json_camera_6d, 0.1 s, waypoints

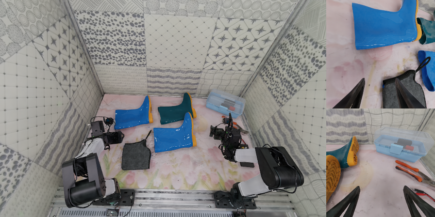R 363 125 928, 4 -44 90, 100 7 -1, 92. L -276 171 875, 22 5 97, 97 -14 -21, 64. Camera 874, 4 -64 -77
{"right": {"position": [0.363, 0.125, 0.928], "rotation": [0.057, -0.894, -0.445, 0.998, 0.069, -0.011], "gripper": 0.092}, "left": {"position": [-0.276, 0.171, 0.875], "rotation": [-0.122, -0.989, 0.080, 0.967, -0.136, -0.213], "gripper": 0.064}}

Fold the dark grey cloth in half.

{"right": {"position": [0.363, 0.125, 0.928], "rotation": [0.057, -0.894, -0.445, 0.998, 0.069, -0.011], "gripper": 0.092}, "left": {"position": [-0.272, 0.206, 0.842], "rotation": [-0.120, -0.927, 0.356, 0.884, -0.263, -0.387], "gripper": 0.053}}
